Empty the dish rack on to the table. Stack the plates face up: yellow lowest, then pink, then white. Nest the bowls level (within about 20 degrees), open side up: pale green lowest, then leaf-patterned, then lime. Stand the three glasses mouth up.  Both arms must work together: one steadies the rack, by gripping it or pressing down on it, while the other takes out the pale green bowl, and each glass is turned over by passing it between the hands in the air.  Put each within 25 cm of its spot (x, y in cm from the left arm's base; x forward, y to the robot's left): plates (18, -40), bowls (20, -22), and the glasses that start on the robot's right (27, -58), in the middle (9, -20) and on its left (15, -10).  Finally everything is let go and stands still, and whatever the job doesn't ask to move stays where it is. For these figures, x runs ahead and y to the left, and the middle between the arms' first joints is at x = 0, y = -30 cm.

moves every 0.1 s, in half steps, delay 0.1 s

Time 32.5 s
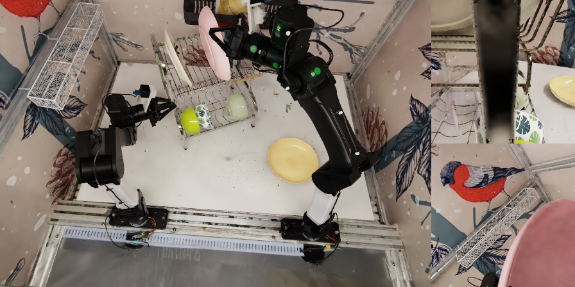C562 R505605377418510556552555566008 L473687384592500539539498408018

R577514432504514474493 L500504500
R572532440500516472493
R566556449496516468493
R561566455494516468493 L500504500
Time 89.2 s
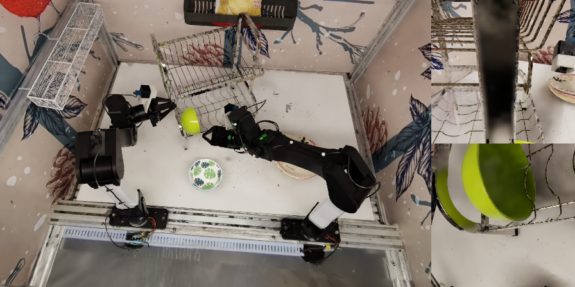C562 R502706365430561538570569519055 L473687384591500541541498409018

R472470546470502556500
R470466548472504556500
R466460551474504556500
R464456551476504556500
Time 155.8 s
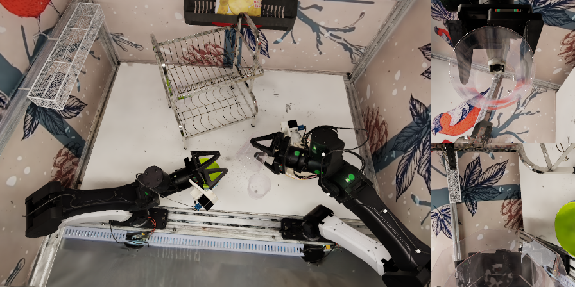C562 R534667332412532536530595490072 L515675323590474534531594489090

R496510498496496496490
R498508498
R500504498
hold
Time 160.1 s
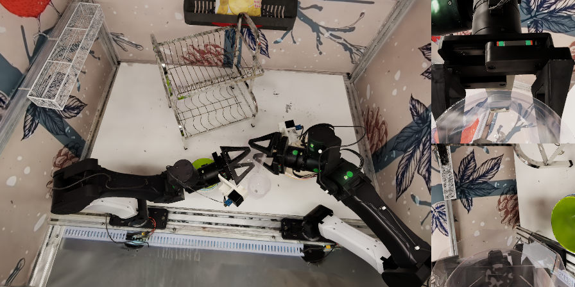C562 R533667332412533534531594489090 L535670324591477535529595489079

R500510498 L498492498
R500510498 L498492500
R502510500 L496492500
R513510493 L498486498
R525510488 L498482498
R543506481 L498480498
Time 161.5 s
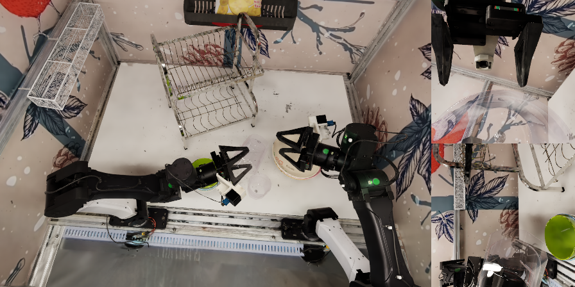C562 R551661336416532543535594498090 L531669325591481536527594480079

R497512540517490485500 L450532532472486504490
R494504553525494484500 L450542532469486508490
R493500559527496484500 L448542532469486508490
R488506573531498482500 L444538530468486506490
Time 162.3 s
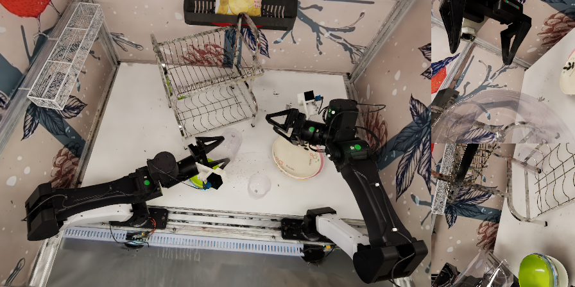C562 R547665355418534546548585522090 L515675334586498551527586458079

R473530570534504479500 L451546520467490509490
R469542569532504477500 L449544518463490509490
R465546567534504477500 L447542518459490509490
R470540556531504480500 L453530516466490505490
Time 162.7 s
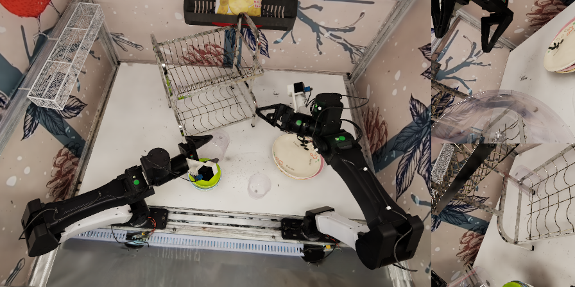C562 R541669365421533551555576536090 L506683338582513556526579444079

R466546553532506477500 L449516514464490503490
R462548551536506477500 L447512512464490501490
R465540541531504480500 L455504510470492500490
R463548541532504477500 L452508508468492500490
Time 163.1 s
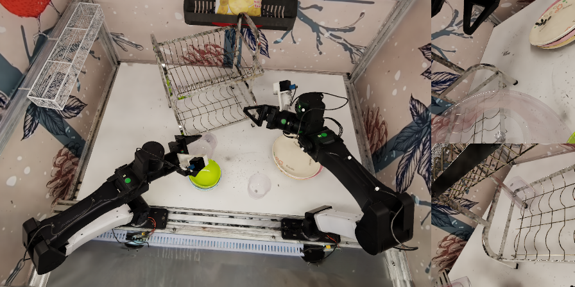C562 R533676371422531555560564548090 L497687342576527560530568432079

R461548543538506477500 L450516502462494503490
R467542535533506479500 L460508499470496502490
R462552533534506477500 L456512499468496502490
R461548537538506475500 L456522495464498505490
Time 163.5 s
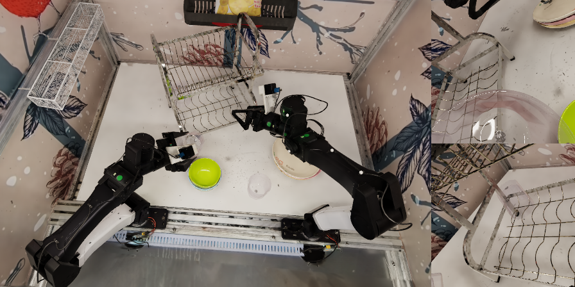C562 R527681375425529559564552556090 L489689344571536560534557425079

R466540531533504479500 L463518495468500502490
R464550531533504479500 L459524495468498504490
R462550531534506479500 L459530489466502505490
R466542525529506482500 L467524489472504504490
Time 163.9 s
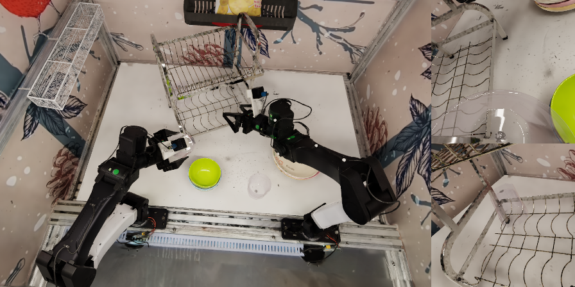C562 R519688380427525563568534565090 L480693345566550556539541418079

R460550525527504482500 L463530489470502504490
R460550529529506482500 L463538483466504505490
R468540527525506484500 L473530482472506502490
R462542527527504484500 L467538483468504504490
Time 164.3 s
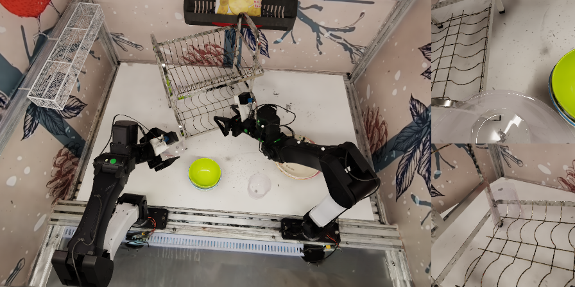C562 R511698382428525565569521569090 L471699347560561552545529415079

R456530531533504485500 L466544479464504503490
R449532536535504485500 L460556479458502501490
R446538534533504483500 L458564481456500501490
R466516527523504488500 L472568474460504499490
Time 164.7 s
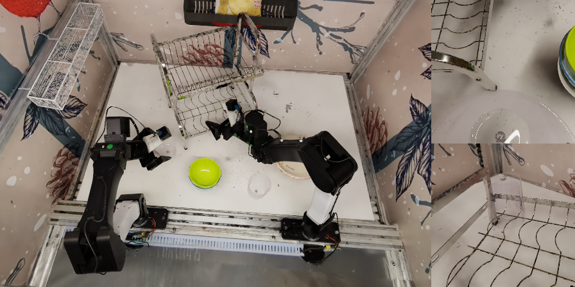C562 R504706385429521567569506572090 L463707348555572542548514414079

R484498521518506495500 L480566471468504498490
R497486514510506497500 L492564473480506498490
R499492512506506498500 L502574470486506495490
R499500510502504498500 L508576469488508495490
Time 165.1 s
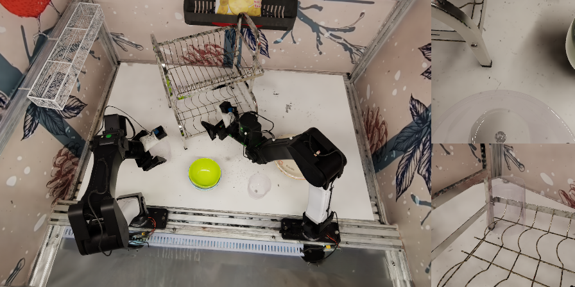C562 R502706387429518569570500572090 L460716348554577535549506413079

R499500508 L508566471490506495490
R498504506 L506550479492506497490
R498508504 L506542479494504496490
R498510500 L508536477492504495490
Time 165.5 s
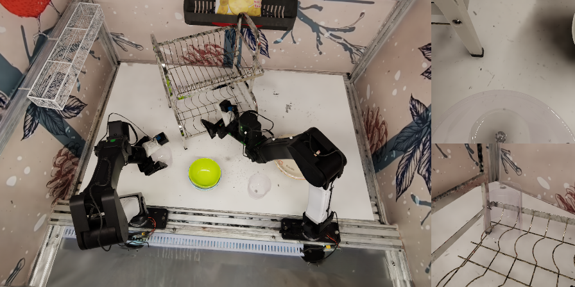C562 R502704388430516570571499571090 L460723348554577535548506413079

R498510500 L510532471490504495490
R500508498 L510526471488504495514
R500506498 L510522469488504495512
R500506498 L509520467488504495511
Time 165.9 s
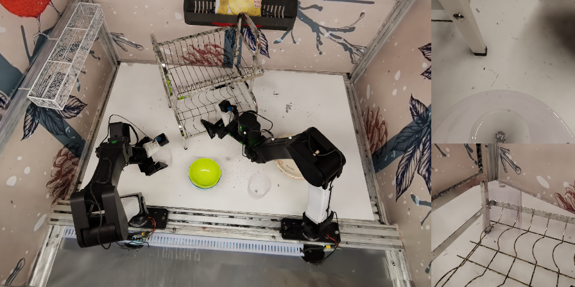C562 R502705388431517570571499570090 L459725350554576537548508413089

R500506500 L511522461483504493500
R500506498 L511524459481504493500
R500504498 L513524457481504493500
L505512456481504493500
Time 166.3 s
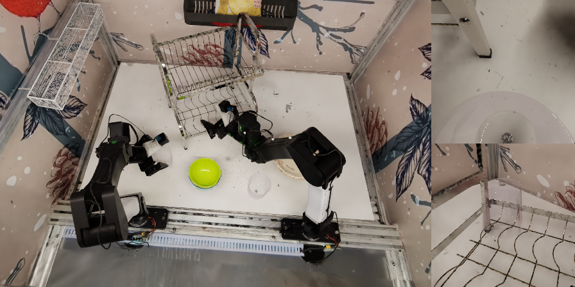C562 R502706388431517570571499570090 L460725349554576537547508412089

L497496458484502495500
L489472465488502495500
L486454471492502497500
L488450479494504496500
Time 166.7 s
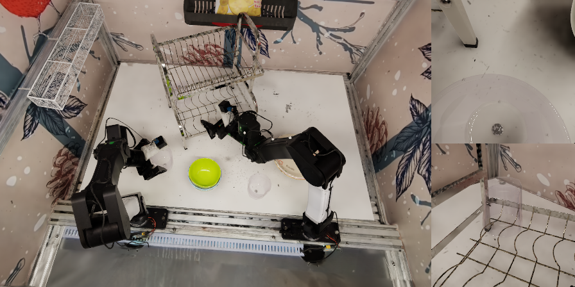C562 R502706388431518570571499571090 L457724345555577533548503413089

L494456476494504498500
L498464474492506497500
L498468474494504496500
L496468480494504496500
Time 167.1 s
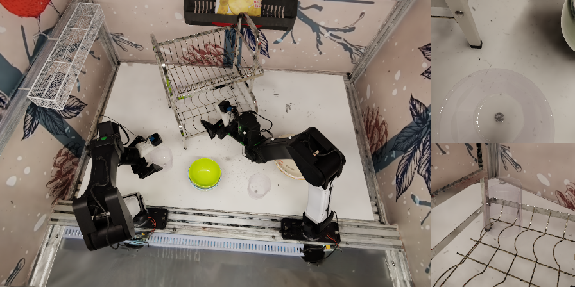C562 R502706388431518570571499571090 L456719344555577533548503412089

L499472482494504496500
L501472484496502496500
L501476484494502496500
L501476484494502496500
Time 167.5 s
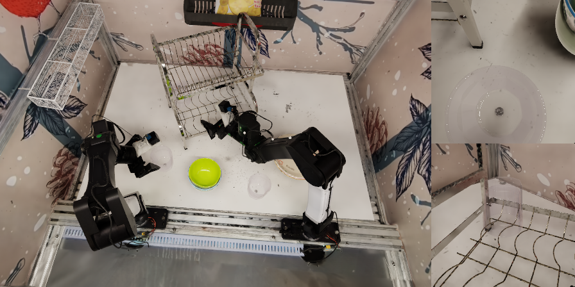C562 R502706388431518570571499571090 L454715344555577532547503412089

L501478486
L503484488
L505488488496502496500
L505490488496500496500
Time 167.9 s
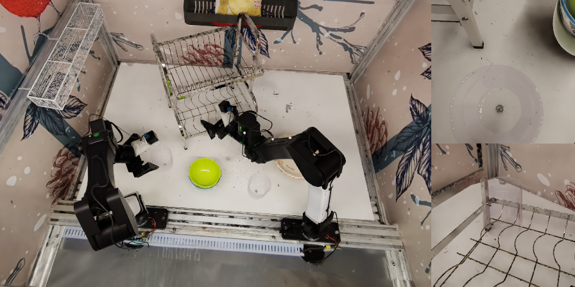C562 R502706388431518570571499571090 L454713343555577532547504412089

L505490490
L503490492
L504492494
L502494496
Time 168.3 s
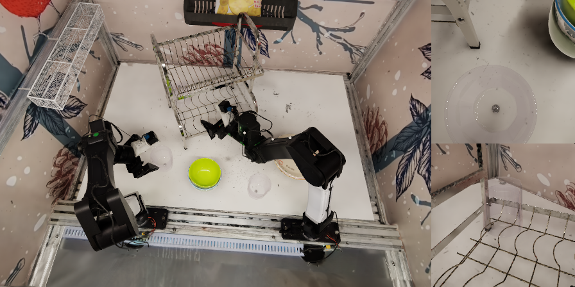C562 R502706388431518570571499571090 L454712342556577531547502412089

L502498498
hold
hold
hold
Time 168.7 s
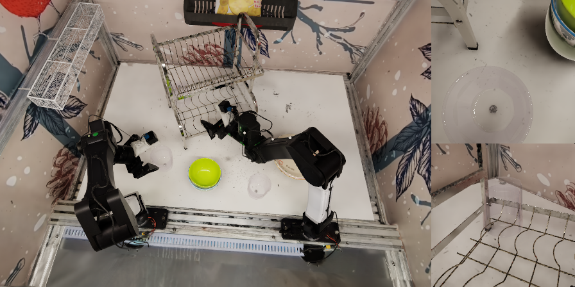C562 R502706388431518570571499571090 L454712342556577531547501412089

R480506522
R459510541
R455512544
R449522546
R450526550
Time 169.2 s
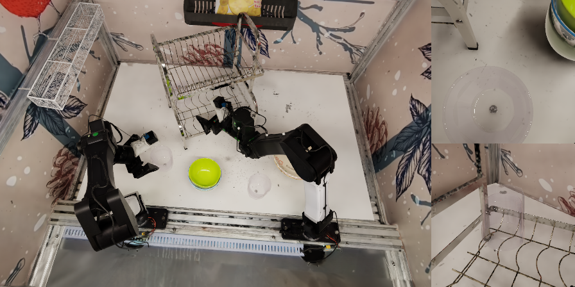C562 R495706394430516569570499571090 L454712342556577531547501412089

R455524546
R458526547
R456528548496504496500
R448526556
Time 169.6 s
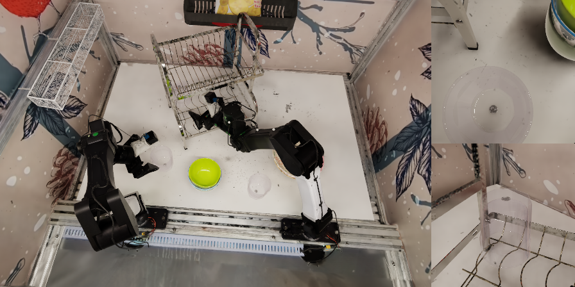C562 R487708401430516569570499571090 L454712342556577531547501412089

R446530558498504496500
R448532556496504496500
R452532554496504496500
R469528537494504494500
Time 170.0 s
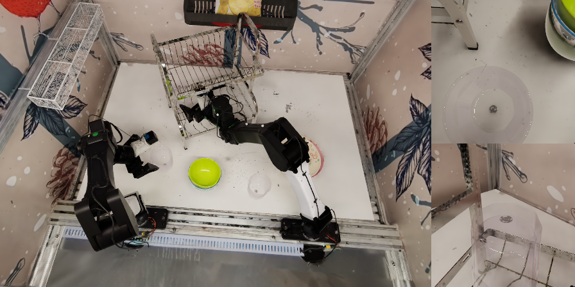C562 R478710410430515570570498571090 L454712342556577531547501412089

R474524532494502494500
R476522530496502496500
R476518530
R480522526496502496500
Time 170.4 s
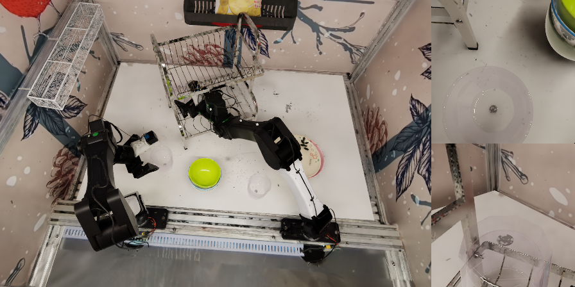C562 R473710415430515570570498571090 L454712342556577531547501412089

R483524519494502494500
R483518519496502496500
R485516517
R487518515
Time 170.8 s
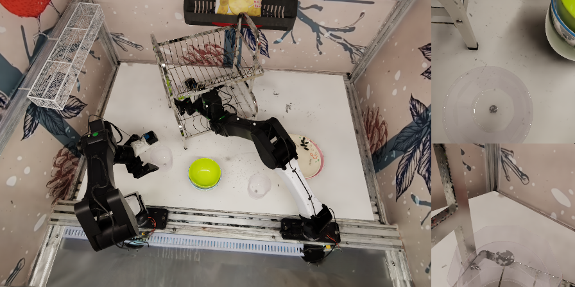C562 R470711418430516570570499571090 L454712342556577531547501412089

R491520513
R491520513
R489518515
R493516513
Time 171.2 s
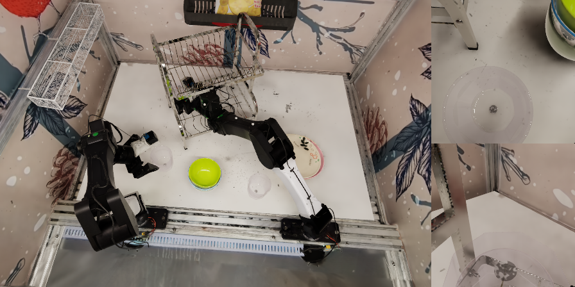C562 R468712420430517569570499571090 L454712342556577531547501412089

R497516508
R500516506
R500514506
R500514506
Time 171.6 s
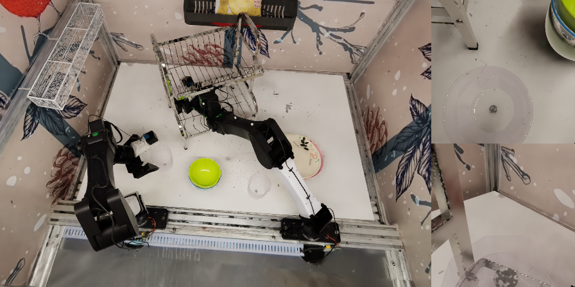C562 R468712420430517569570499571090 L454712342556577531547501412089

R500512504
R500508502
hold
hold
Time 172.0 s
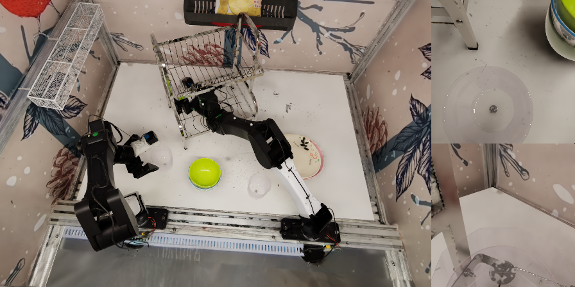C562 R468714421431519570571498570090 L454712342556577531547501412089

R498496500
hold
R500498500500500500460
R500500500500500500460
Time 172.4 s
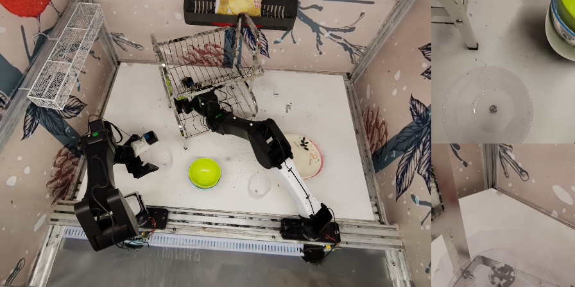C562 R468714421431518570571498570072 L454712342556577531547501412089

R500500500500500500460
R500500500500500500460
R500500500500500500460
R500488500
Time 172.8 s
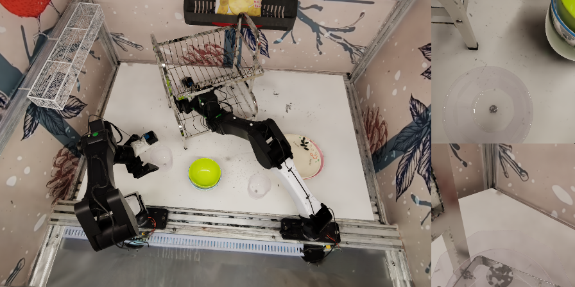C562 R468714421431518570571498570072 L454712342556577531547501412089

R500476500
R500466500
R500456500
R500458498
R502458498
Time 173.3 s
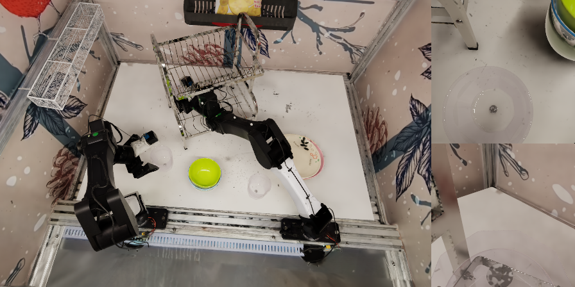C562 R468713421431520570571498570072 L454712342556577531547501412089

R502458498
R502458498
R502458498
R502458498
R502460498
R502460498
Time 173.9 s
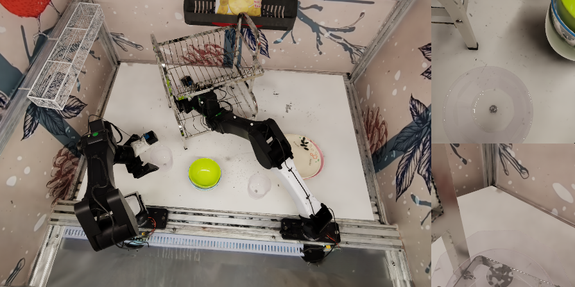C562 R468713421432521570571499570072 L454712342556577531547501412089

R500462500504500506490
R498464500506500506490
R498464502509500507490
R498466502509500507490
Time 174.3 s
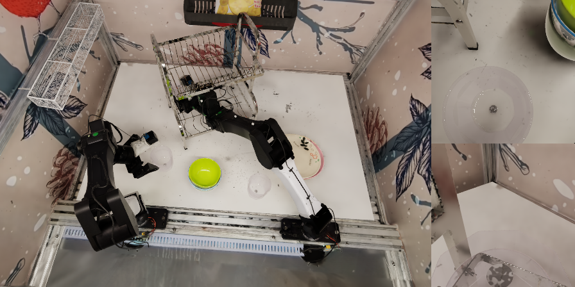C562 R468713420432523569571499570072 L454712342556577531547501412089

R498466502509500507490
R498466502509500507490
R498472502507500508490
R498480502506500506490
